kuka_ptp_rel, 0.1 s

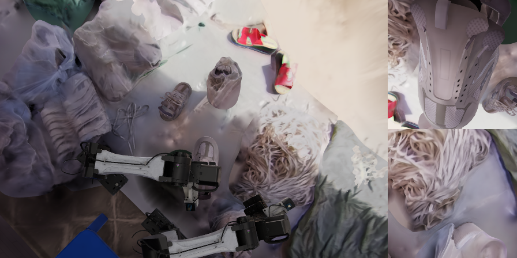R joints -34 83 72 -52 -9 -18, 303 -354 431, 46 -12 -88, -25 -97 0, 94. L joints -53 102 107 -84 -6 86, 234 -96 472, 19 -9 -98, -65 74 -19, 94. Camera 178 -137 1647, 13 12 -98, 70 -72 0

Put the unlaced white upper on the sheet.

R: GRIP(94.6)
L: PTP_REL {A1 -0.35, A2 0.36, A3 0.44, A4 -0.11, A5 0.03, A6 0.50}
L: GRIP(94.6)
